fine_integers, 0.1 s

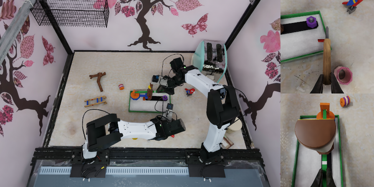R 354 -70 104, -1 62 -79, 100 -3 -3, 8. L 193 -112 67, 64 -27 -72, -31 -95 8, 13. Camera -120 42 918, 49 0 -87, 0 -100 0
35367,-6961,10428,-18622,-17971,-6161,759,19301,-11169,6731,27209,-3807,10728,1326

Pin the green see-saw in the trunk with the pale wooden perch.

35220,-8749,10556,-18854,-17844,-6091,0,19798,-6522,8674,27357,-1537,11152,0
